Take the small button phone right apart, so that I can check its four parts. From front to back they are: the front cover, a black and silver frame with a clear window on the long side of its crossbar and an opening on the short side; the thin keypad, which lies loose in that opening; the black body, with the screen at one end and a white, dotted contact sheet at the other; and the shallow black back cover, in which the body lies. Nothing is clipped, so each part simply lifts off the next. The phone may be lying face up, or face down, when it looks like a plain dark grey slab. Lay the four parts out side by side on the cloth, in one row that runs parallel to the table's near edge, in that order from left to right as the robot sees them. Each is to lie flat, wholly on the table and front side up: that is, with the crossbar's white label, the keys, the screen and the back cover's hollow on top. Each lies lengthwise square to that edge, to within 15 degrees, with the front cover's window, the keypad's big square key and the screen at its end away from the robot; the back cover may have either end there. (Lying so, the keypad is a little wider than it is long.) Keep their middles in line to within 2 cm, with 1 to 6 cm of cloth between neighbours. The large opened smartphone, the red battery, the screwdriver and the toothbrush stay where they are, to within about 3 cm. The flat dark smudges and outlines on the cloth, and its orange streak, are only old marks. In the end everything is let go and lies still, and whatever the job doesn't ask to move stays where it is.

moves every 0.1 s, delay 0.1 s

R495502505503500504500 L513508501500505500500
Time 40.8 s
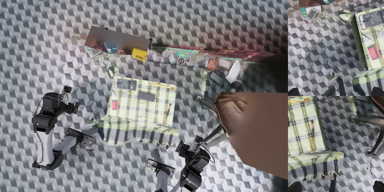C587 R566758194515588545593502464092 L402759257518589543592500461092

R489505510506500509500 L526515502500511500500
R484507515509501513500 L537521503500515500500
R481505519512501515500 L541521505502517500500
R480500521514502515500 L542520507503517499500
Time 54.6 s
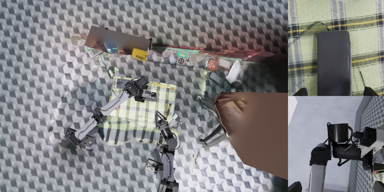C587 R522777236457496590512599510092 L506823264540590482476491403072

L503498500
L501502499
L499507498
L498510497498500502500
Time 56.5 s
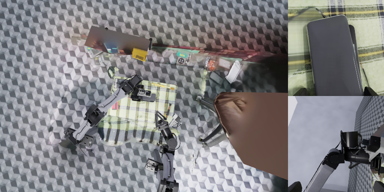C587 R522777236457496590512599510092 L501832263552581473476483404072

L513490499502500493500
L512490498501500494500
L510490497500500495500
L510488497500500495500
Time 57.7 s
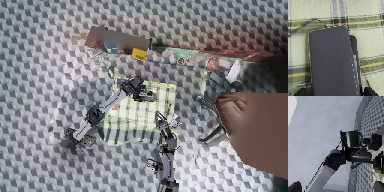C587 R522777236457496590512599510092 L505832263555580475476486404072

L506499499
L506499499
L505499498
L504500498
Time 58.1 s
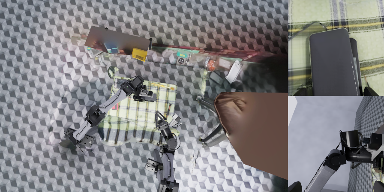C587 R522777236457496590512599510092 L506831263556579475476487404072

L503501499
L501501500
hold
hold
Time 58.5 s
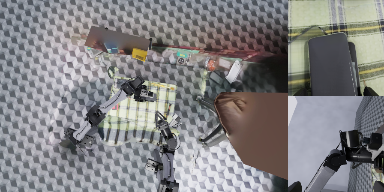C587 R522777236457496590512599510092 L507831262557578475476487404072

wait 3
L500494501
L500489501
L500489501
L498491500
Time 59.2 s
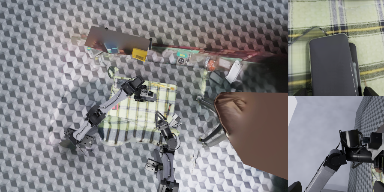C587 R522777236457496590512599510092 L508831263558578475475487404072

L496495499499500501495
L496496498499500501495
L496496498499500501494
L496496498499500501494
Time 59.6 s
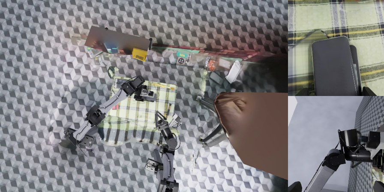C587 R522777236457496590512599510092 L508830263558578475475488404067

L496496499499500501494
L497496499500500501494
L498495500500500500494
L500495501501500500494
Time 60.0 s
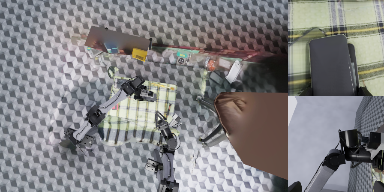C587 R522777236457496590512599510092 L507830263557578474476486404059

L500495501501500500494
L500495501501500500495
L500495502501500499495
L500495502501500499507
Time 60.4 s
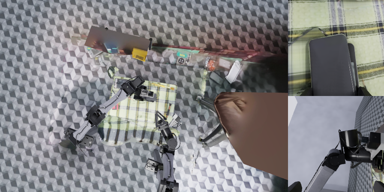C587 R522777236457496590512599510092 L507830263557578474476486404058

L501495501
L501496501
L501496501
L501496501
L501496501
L501496501
L501496501
L501496501
L501496501
L500496501
L500497500
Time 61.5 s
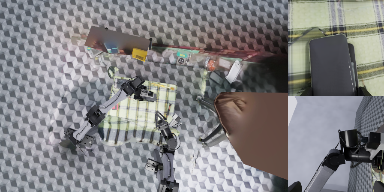C587 R522777236457496590512599510092 L507830263557578474476486404058

hold
hold
L499503499
L499504499
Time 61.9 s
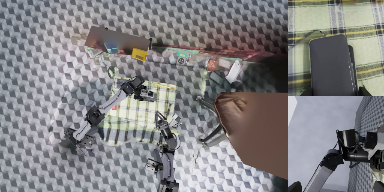C587 R522777236457496590512599510092 L508828263558578475475487404058

L499504499
L499504499
L499504499
L499504499
L499504499
L499504499
L499504499
L499504499
L499504500
L499503500499500501515
L499503499499500501515
L500503500500500501509
L500503500
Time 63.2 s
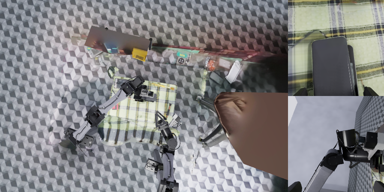C587 R522777236457496590512599510092 L507828263557578475475487404072

L500502501
L500502501
hold
L500501501
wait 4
L501501501500500500495
L501500501500500500495
L501500501500500500494
L500501501500499500494
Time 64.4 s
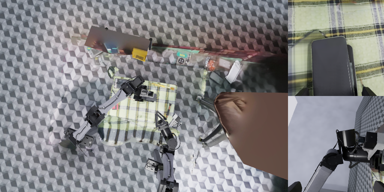C587 R522777236457496590512599510092 L508828263557578475475487404067

L500503500500500500494
L499504500499500501494
L498504499499500501494
L499504499499500501494
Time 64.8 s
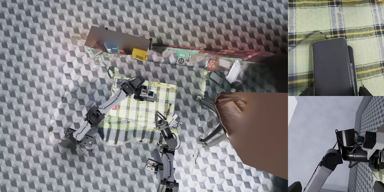C587 R522777236457496590512599510092 L508828263558578475475487404059

L500503499500500500494
L500503499500500500494
L499503500500500501494
L498504499499499501494
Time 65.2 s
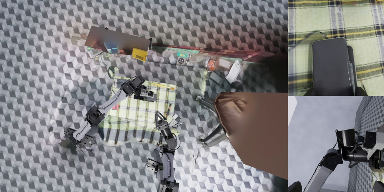C587 R522777236457496590512599510092 L508828263557578475475487404050

L498503499499500501494
L499503499499500501495
L499503499
L499502499
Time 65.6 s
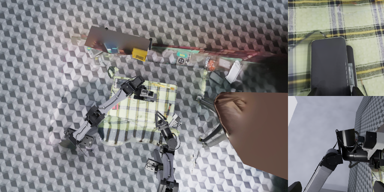C587 R522777236457496590512599510092 L508828263557578475475487404043

L500502500
L500502500
L500502500
L500502500
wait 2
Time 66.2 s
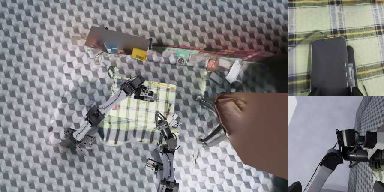C587 R522777236457496590512599510092 L508828263557578475475487404042

hold
hold
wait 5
L499499499500500500531
L499498499500500500531
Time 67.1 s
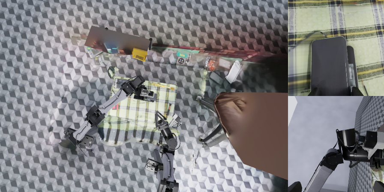C587 R522777236457496590512599510092 L508828263557578475475487404049

L500497500500500500516
L501494502
L501494501
L501494501
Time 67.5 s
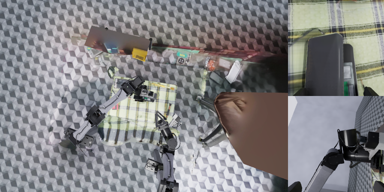C587 R522777236457496590512599510092 L507829262556578474475486404073

L501494501
L501494501
L502494501
L501494501
L501495501
L501495501
L501495501
L501495501
L501495501
L501495501
L501495501
L501495501
L501495501
L501495501
L501495501
L501496501
L501496501
L501496501
L501496500
L501496500
L501496501
L499490501
L498485502
L494482504499499498500
L492480508498499497500
L488483513494499495500
L484487517491499493500
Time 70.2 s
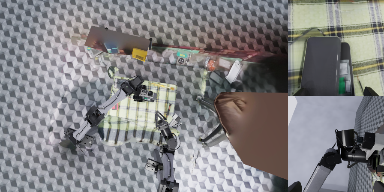C587 R522777236457496590512599510092 L506826263556578473476485404073

L483491516489499492500
L484499512488499493500
L488504505488501494500
L495506500490502495500
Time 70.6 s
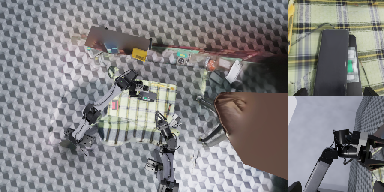C587 R522777236457496590512599510092 L500822269561573471478480405073

L497510499490502496500
L495516499490501498500
L493521500489500499500
L490524502488500499500
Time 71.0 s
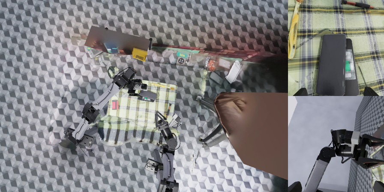C587 R522777236457496590512599510092 L499818270565569468475479405073

L490524504488500499500
L493523502489500499500
L495522499491500499500
L497520496492501500500
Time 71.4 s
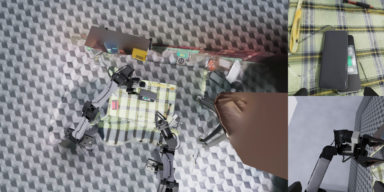C587 R522777236457496590512599510092 L497818273566567465476475406073

L498520495492501500500
L498521495492501500500
L499522496493500500500
L498520498494500501500
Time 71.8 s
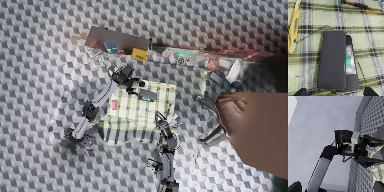C587 R522777236457496590512599510092 L497819272566566463475473407073

L498513499496500501500
L499507500
hold
L501495501
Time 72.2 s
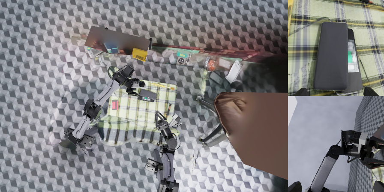C587 R522777236457496590512599510092 L496825271565565460475468409073

L501495501
L500497500
hold
hold
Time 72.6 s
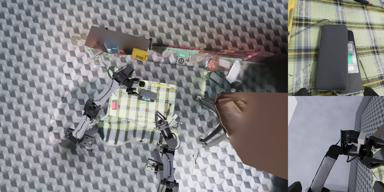C587 R522777236457496590512599510092 L496824271565564460475468408073

hold
L504502499501500498495
L508505499502501496495
L511508498503501494495
L513510497504502493500
L511507497503501494500
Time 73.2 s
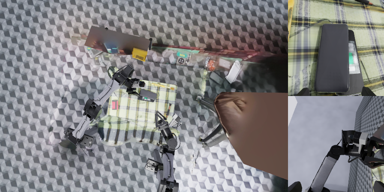C587 R522777236457496590512599510092 L497826271566563460474468409067

L511498500504501495500
L510494499503501496500
L508494498503501497500
L508494498502501497500
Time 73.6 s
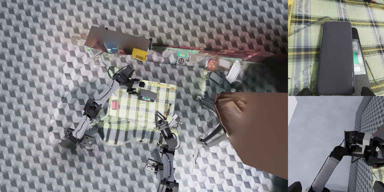C587 R522777236457496590512599510092 L497828272567562460473470408066

L509495497502501497500
L509497495502501498500
L510499494
L509502493
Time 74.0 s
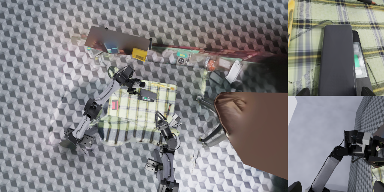C587 R522777236457496590512599510092 L499828272569561461472472408066

L509503494
L508505494
L506504495
L503504496
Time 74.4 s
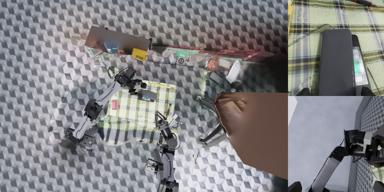C587 R522777236457496590512599510092 L501828271569561461471474408066

L502504496
L501504496
L501504496
L501504496
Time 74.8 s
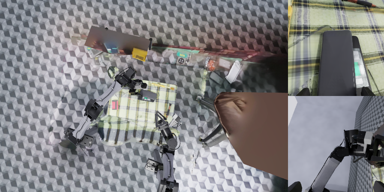C587 R522777236457496590512599510092 L502829270569561461471474408066

L501502497
hold
hold
hold
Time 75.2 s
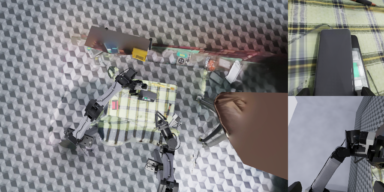C587 R522777236457496590512599510092 L502830269569561460471472408066

L499498502
L499498501
L499498501
L499498502
L500497502
L500497502
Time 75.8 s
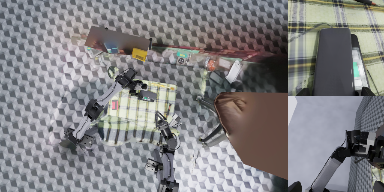C587 R522777236457496590512599510092 L502830269568561460472472408066

L500497502
L500497502
L500497502
L500497502
L501497501
L501497501
L501497501
L501496501
L501497501
L501497501500500499495
L501497501500500499495
L500497501500500499494
L501497501500500499494
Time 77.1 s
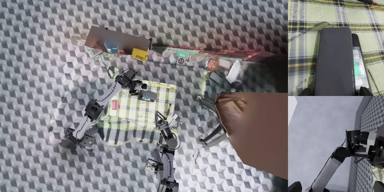C587 R522777236457496590512599510092 L502830269568562460472472408061

L501497501500500499494
L501497501500500499494
L500498500500500499494
L500499500500500500494
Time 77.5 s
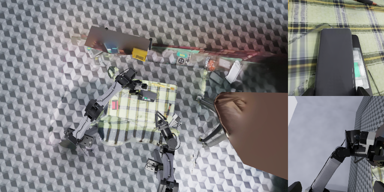C587 R522777236457496590512599510092 L502830269568561461472473408055

L500499500500500500495
L499500500500500500507
L499501500
hold
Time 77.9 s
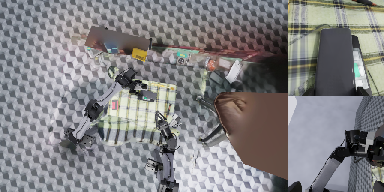C587 R522777236457496590512599510092 L502829270569561461472473408054

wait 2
L500495499
L500490499
L499478499
L499467500
L499461496496498499500
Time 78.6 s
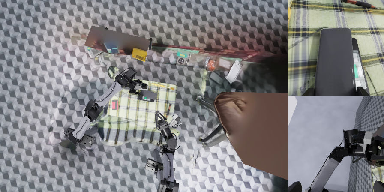C587 R522777236457496590512599510092 L502826270569561462471474408054

L499461492493496499500
L498468486486493497500
L498477482479490496500
L499486480475489494500
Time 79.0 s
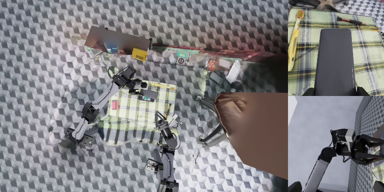C587 R522777236457496590512599510092 L502812268573558463475471407054

L504487483476487492500
L507483485477487490500
L509477488478486488500
L511471489480487486500
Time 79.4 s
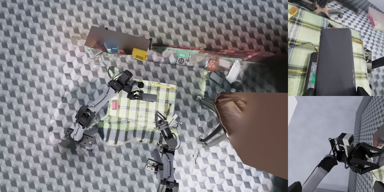C587 R522777236457496590512599510092 L500810262580546461488449415054

L512471488480487486500
L513470487480488486500
L513471486480488486500
L512470486480488486500
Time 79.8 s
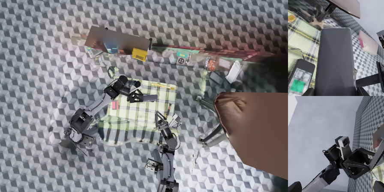C587 R522777236457496590512599510092 L501803258589531467495433426054

L510468486481487486500
L509467488482486487500
L509466490482484487500
L508466492482483487500
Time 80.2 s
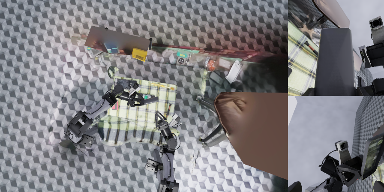C587 R522777236457496590512599510092 L502797252595516472497418443054

L507468492482482487500
L505469493481481487500
L504469494481480487500
L503475499487484489500
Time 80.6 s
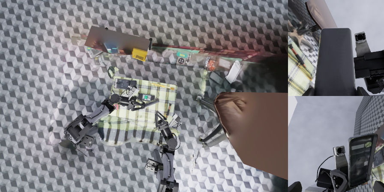C587 R522777236457496590512599510092 L503790246598504482497408460054

L502477501488484490500
L501480503488484490500
L500483500488485491500
L500487501492488492500
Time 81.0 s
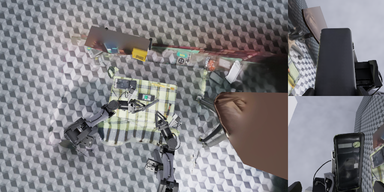C587 R522777236457496590512599510092 L504784244600497492495404473054

L500488503493488493500
L499489504494488493500
L498489502494489494500
L498489500494489493500
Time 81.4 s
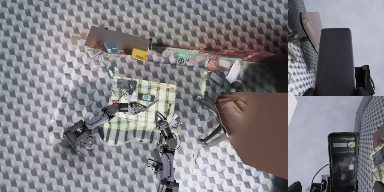C587 R522777236457496590512599510092 L505781242600493500493402481054

L498488500494489493500
L498491501495490494500
L498493503497492495500
L497495506499493495500
